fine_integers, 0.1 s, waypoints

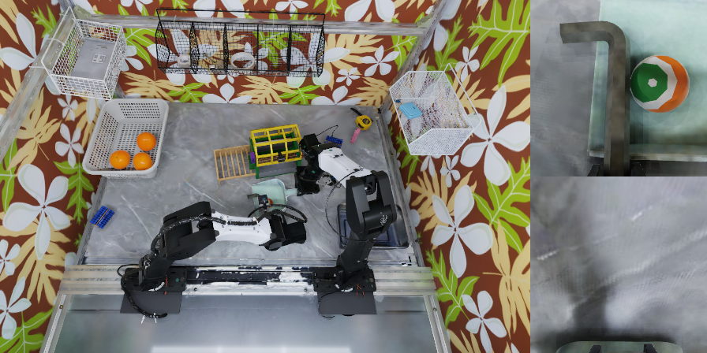R 305 -169 49, -4 24 -97, -99 -16 0, 24. L 201 -40 26, 64 14 -76, 17 -98 -4, 16. Camera -161 -26 981, 49 -2 -87, 0 -100 2
30521,-16869,4879,-22607,19321,2809,2417,20061,-4018,2629,-28498,-2240,-10531,1614

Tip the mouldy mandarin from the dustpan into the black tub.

30473,-16814,4945,-22586,19327,2862,0,20269,-4677,2889,-28740,-2565,-10615,0
